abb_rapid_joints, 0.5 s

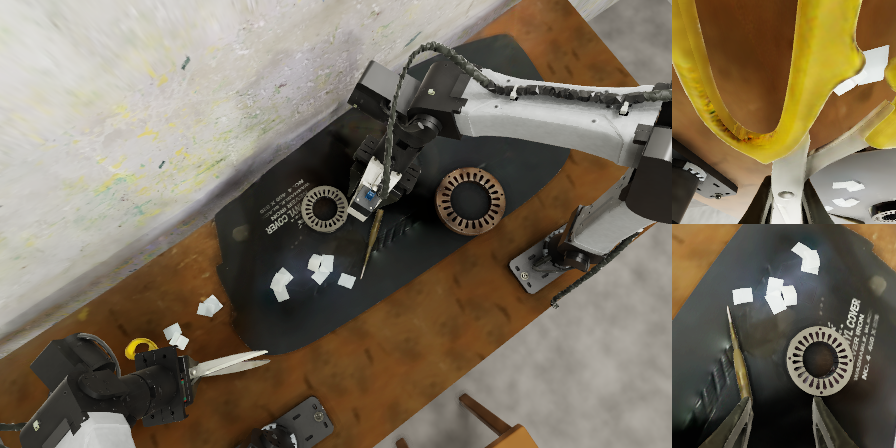R joints 30 104 75 -50 -36 -83, 267 -41 97, -17 59 -79, 90 42 11, 44. L joints 19 78 52 -71 9 -50, 179 344 78, -7 -20 -98, 94 -35 0, 21. Camera 153 88 764, 15 -10 -98, -54 -84 0
T_ROB_R: MoveAbsJ [30.0,104.0,75.0,-50.4,-36.3,-83.5], vmax, fine, tool0;
T_ROB_R: g_MoveTo 44.3;
T_ROB_L: MoveAbsJ [19.4,78.5,51.5,-71.0,9.3,-49.6], vmax, fine, tool0;
T_ROB_L: g_MoveTo 21.2;

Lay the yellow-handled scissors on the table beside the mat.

T_ROB_R: MoveAbsJ [28.2,114.9,77.0,-62.8,-36.5,-106.6], vmax, fine, tool0;
T_ROB_R: g_MoveTo 43.7;
T_ROB_L: MoveAbsJ [36.0,84.5,48.0,-64.8,5.2,-25.7], vmax, fine, tool0;
T_ROB_L: g_MoveTo 0.0;
